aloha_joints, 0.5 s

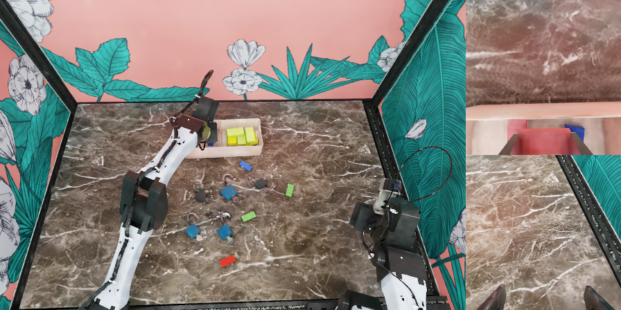R joints -16 46 31 -27 1 0, 257 -384 138, 71 -23 -67, -30 -95 0, 68. L joints -28 151 138 -48 -13 -22, 581 85 36, 52 2 -86, 2 -100 -1, 42. Camera -10 3 920, 49 -2 -87, -3 -100 0
[-0.481, 2.633, 2.407, -0.832, -0.221, -0.379, 0.46, -0.273, 0.807, 0.548, -0.475, 0.014, 0.000, 0.75]

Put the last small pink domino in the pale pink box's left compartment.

[-0.479, 2.633, 2.406, -0.836, -0.216, -0.375, 0.58, -0.273, 0.807, 0.548, -0.475, 0.014, 0.000, 0.75]
